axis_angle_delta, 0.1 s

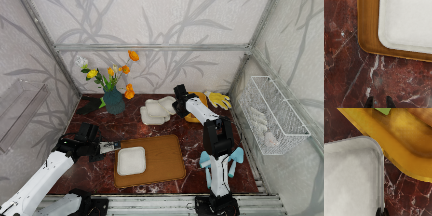R 495 -160 104, 45 5 -89, -74 -53 -41, 3. L 224 231 140, 40 -16 -90, -91 -19 -37, 14. Camera -123 -43 864, 65 -1 -76, -1 -100 0

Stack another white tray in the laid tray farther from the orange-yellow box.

right position: -1.9 -1.1 2.9; rotation: 0.03 -0.66 0.75 9.3; gripper: 0.0
left position: 3.2 -0.5 0.5; rotation: -0.46 -0.11 -0.88 6.8; gripper: 1.4
